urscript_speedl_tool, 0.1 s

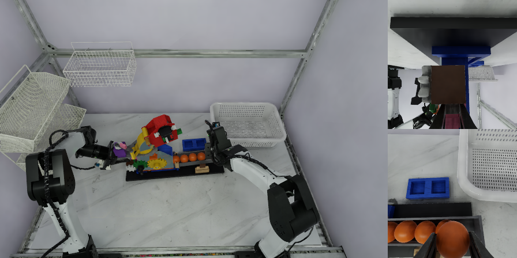R 99 757 537, -7 73 68, 100 1 10, 39. L -280 789 499, 83 54 10, -11 -1 99, 16. Camera 891, 1 76 65, 100 -1 0

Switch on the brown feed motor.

speedl(in_tool([0.000, 0.000, 0.000, 0.00, 0.00, 0.00]), a=5) # right
rq_move(158) # right
speedl(in_tool([-0.018, 0.001, 0.024, 0.00, 0.00, 0.00]), a=5) # left
rq_move(226) # left
